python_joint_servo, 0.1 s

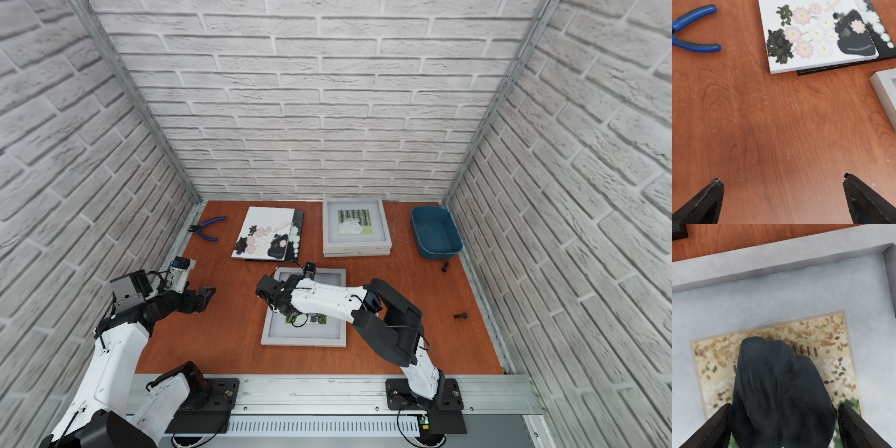R joints 63 119 85 -50 26 75, 251 29 46, 42 -11 -90, -23 -97 1, 74. L joints 29 54 31 -30 28 31, 255 351 123, 69 -15 -71, -21 -98 0, 83. Camera -45 -57 802, 63 -1 -78, 0 -100 1
right.servo_j([1.099, 2.074, 1.491, -0.880, 0.449, 1.309])
right.gripper.move(0.074)
left.servo_j([0.501, 0.941, 0.542, -0.516, 0.481, 0.546])
left.gripper.move(0.083)

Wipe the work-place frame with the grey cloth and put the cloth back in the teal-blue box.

right.servo_j([1.143, 2.210, 1.710, -0.990, 0.397, 1.351])
right.gripper.move(0.068)
left.gripper.move(0.082)
